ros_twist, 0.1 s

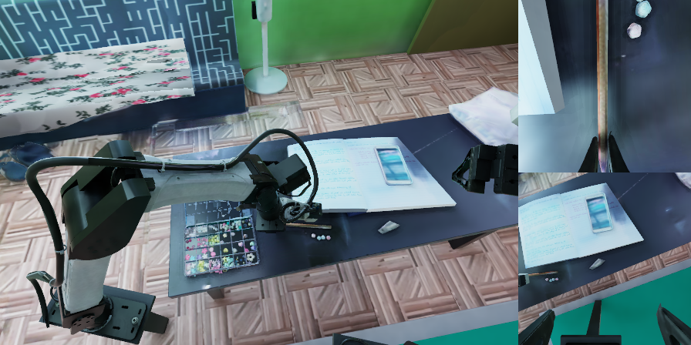R 279 -357 315, 46 0 -89, 0 -100 0, 92. L 274 -39 21, 7 -22 -97, -99 -12 -5, 8. Camera -3 -44 674, 54 10 -84, 18 -98 0

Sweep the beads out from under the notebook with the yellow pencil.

right_twist: {linear: {x: 0.000, y: 0.000, z: 0.000}, angular: {x: 0.00, y: 0.00, z: 0.00}}
right_gripper: {position: 0.092}
left_twist: {linear: {x: 0.002, y: -0.004, z: -0.002}, angular: {x: 0.00, y: 0.00, z: 0.00}}
left_gripper: {position: 0.000}
